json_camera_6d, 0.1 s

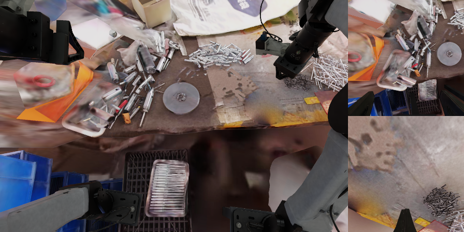R 338 -128 555, 7 39 92, 69 -68 23, 2. L -229 -126 341, 11 -7 99, 99 10 -10, 92. Camera 545, -6 -41 -91
{"right": {"position": [0.338, -0.128, 0.555], "rotation": [-0.718, -0.617, 0.321, 0.692, -0.683, 0.234], "gripper": 0.002}, "left": {"position": [-0.229, -0.126, 0.341], "rotation": [0.090, -0.993, -0.080, 0.990, 0.098, -0.104], "gripper": 0.092}}

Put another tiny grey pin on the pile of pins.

{"right": {"position": [0.404, -0.138, 0.579], "rotation": [-0.629, -0.696, 0.347, 0.775, -0.600, 0.200], "gripper": 0.000}, "left": {"position": [-0.229, -0.126, 0.340], "rotation": [0.092, -0.992, -0.081, 0.990, 0.100, -0.104], "gripper": 0.092}}
